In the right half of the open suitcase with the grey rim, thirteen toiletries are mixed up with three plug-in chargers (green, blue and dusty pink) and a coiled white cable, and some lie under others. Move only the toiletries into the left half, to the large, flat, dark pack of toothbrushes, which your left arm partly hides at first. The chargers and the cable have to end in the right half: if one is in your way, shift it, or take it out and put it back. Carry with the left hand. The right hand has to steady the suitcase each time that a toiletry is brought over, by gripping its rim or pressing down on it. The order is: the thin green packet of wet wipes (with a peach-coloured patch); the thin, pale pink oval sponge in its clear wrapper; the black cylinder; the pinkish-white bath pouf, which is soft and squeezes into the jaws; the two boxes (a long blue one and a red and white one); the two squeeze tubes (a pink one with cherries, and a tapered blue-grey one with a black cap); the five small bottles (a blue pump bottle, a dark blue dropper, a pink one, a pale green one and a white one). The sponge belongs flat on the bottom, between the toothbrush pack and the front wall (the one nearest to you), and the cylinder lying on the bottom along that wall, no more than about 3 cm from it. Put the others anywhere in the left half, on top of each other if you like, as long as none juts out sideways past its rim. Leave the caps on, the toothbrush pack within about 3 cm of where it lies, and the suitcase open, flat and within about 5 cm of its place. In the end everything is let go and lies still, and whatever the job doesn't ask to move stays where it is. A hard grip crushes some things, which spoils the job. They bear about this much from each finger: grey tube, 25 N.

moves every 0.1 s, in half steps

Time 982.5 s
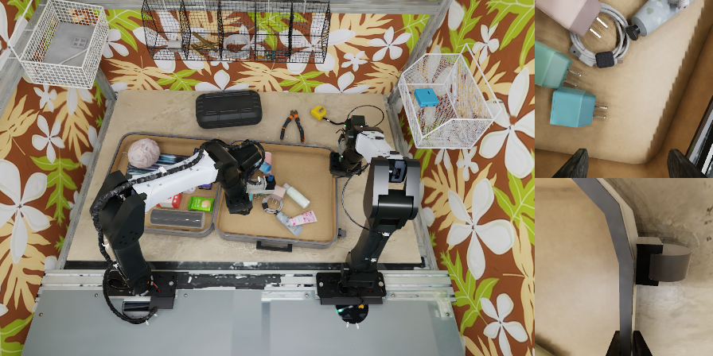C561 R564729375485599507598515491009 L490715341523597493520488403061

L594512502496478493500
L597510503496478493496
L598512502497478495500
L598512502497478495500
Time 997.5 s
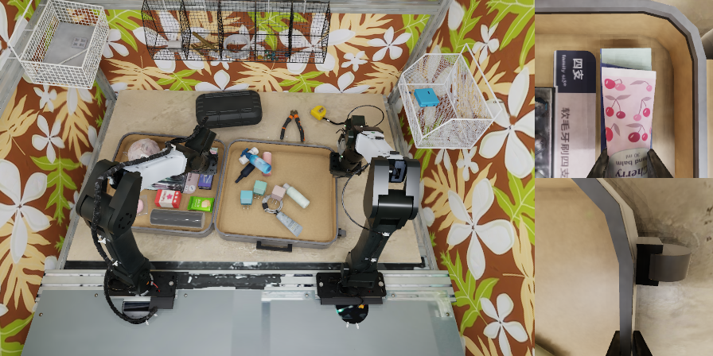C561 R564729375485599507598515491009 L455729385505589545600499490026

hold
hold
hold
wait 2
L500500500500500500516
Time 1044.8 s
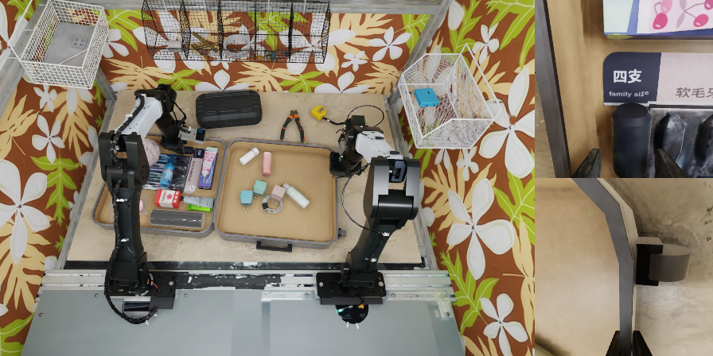C561 R564729375485599507598515491009 L430731404517599499491500400042

L500434496
L504426491
L526436481496484505500
L548448475495468507500
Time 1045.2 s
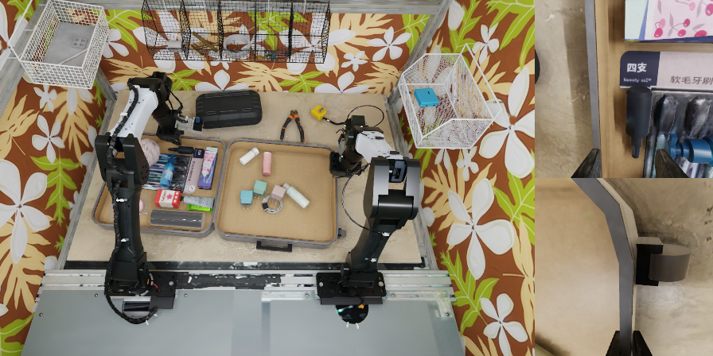C561 R564729375485599507598515491009 L430721406517598502493503400042

L565464470497454511500
L582462475502448512500
L584462480508442511500
L577468491513438511500
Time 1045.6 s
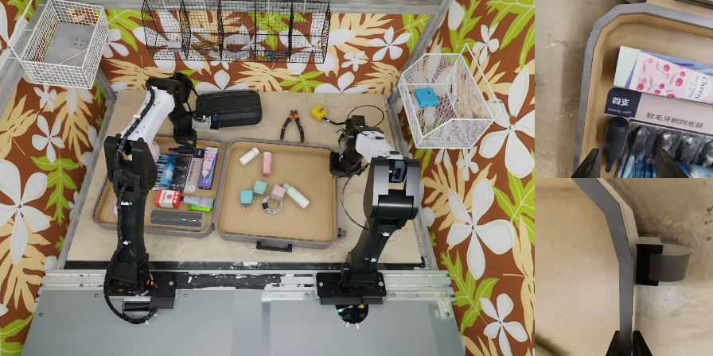C561 R564729375485599507598515491009 L444717400512599502515500401042

L572478495516434509506
L572484498518432508506
L572488500522432507500
L576488502524432503500
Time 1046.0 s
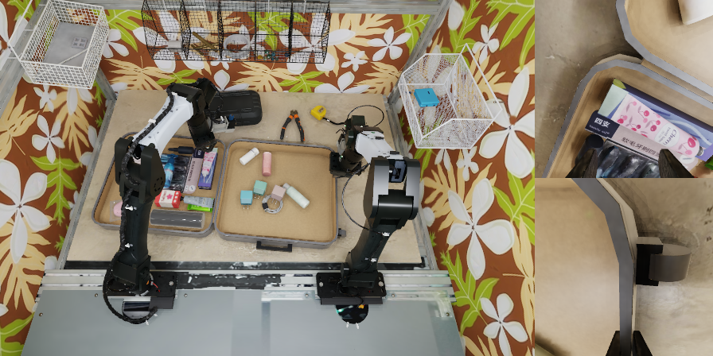C561 R564729375485599507598515491009 L455717397506600506537503407047

L575486505527434499500
L576486507529434498500
L574484508531434495500
L576484507532434492500
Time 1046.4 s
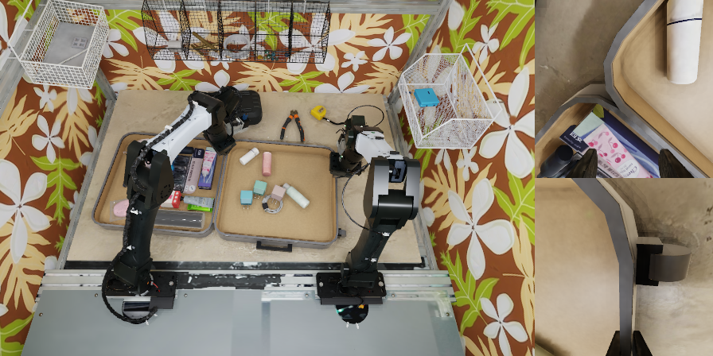C561 R564729375485599507598515491009 L469719395502599515563510423047

L576484507532434488506
L577482509534434487506
L577482509533434485500
L577484509534436482500
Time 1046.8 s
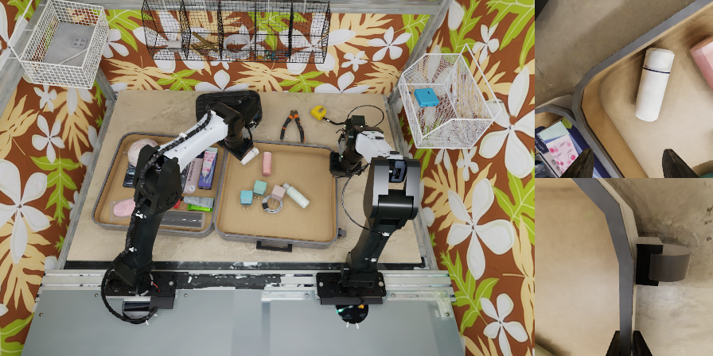C561 R564729375485599507598515491009 L482719392501597525582514444053

L577488509533438480500
L578494510532438479500
L553498515526452484500
L550502517524456485500
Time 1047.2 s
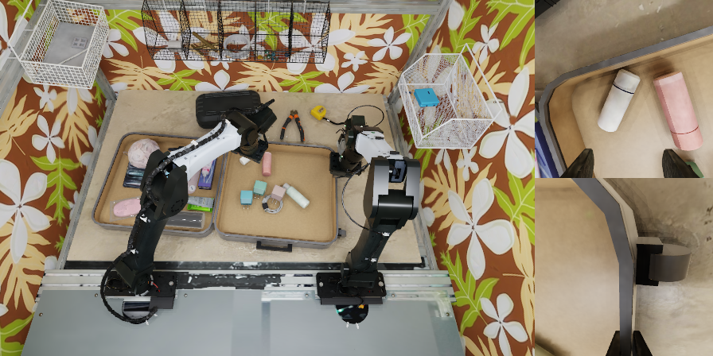C561 R564729375485599507598515491009 L492717390502594534592511463053

L546506518524458485500
L549510519522460486500
L542510514519470490500
L540508515518474491506
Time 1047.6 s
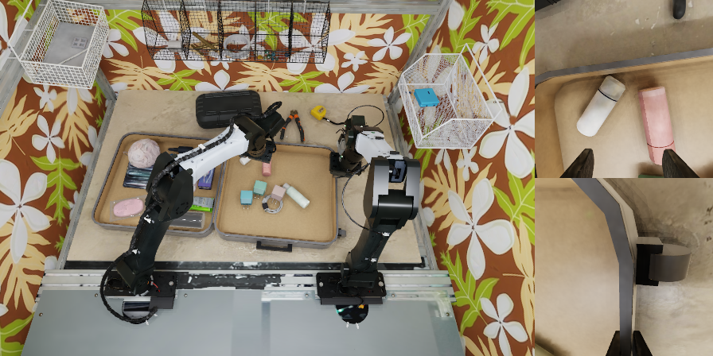C561 R564729375485599507598515491009 L498718390503592539598506479054

L531506515518476491506
L530506518519476492500
L531506515517478493500
L530508514517480493500
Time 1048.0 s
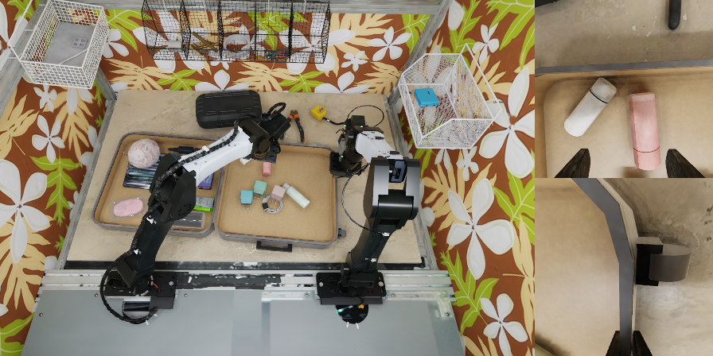C561 R564729375485599507598515491009 L502718390503591542599503487058

L530508514515482494500
L527508513515482494500
L524508515516484496500
L518508513514486497500
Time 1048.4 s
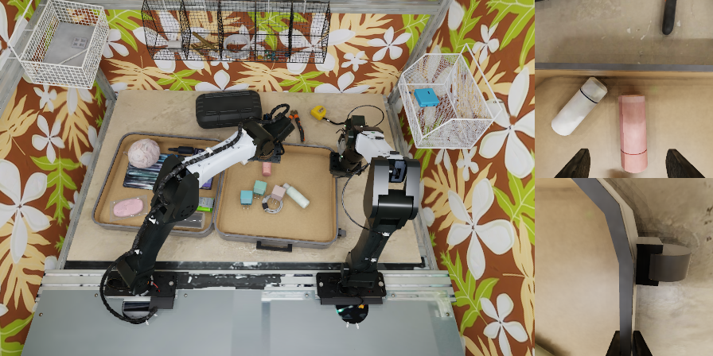C561 R564729375485599507598515491009 L504718390503590544600500492058

L514508513513490500500
L510508515512492501500
L509508513512494501500
L509508513512494501500
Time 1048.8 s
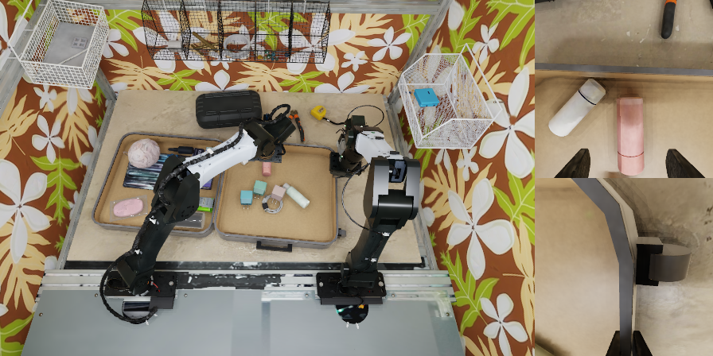C561 R564729375485599507598515491009 L505718391503589546600499495058

L508508511510494502500
L504510507506496503500
L499508503
hold
